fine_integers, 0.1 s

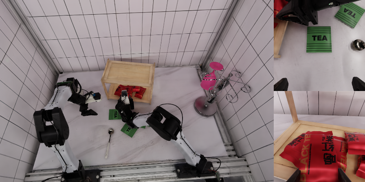R 459 56 53, 96 3 -28, 4 -100 1, 49. L 364 231 115, -2 -61 -79, -100 1 1, 91. Camera -99 10 948, 56 -3 -83, -7 -100 -1
45898,5634,5322,-24974,-530,-18771,4907,36382,23052,11534,18305,-18432,6127,9075

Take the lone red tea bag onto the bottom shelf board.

48861,6506,5635,-24852,-753,-18758,3611,36373,23051,11535,18305,-18429,6123,9180
